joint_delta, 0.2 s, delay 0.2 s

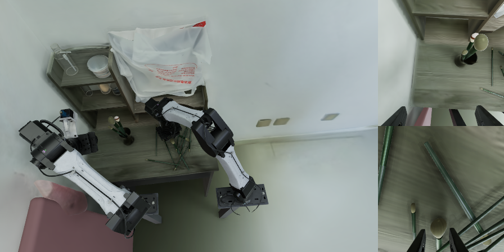R joints 44 125 96 -64 -2 19, 284 56 30, -6 -1 -100, 42 -91 -2, 29. L joints 49 60 78 -81 23 38, 186 341 274, 56 5 -83, 9 -100 0, 78. Camera -152 -14 965, 47 -2 -88, -8 -100 -2

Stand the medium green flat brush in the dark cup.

R504520494513510510501 L500500500500500500501
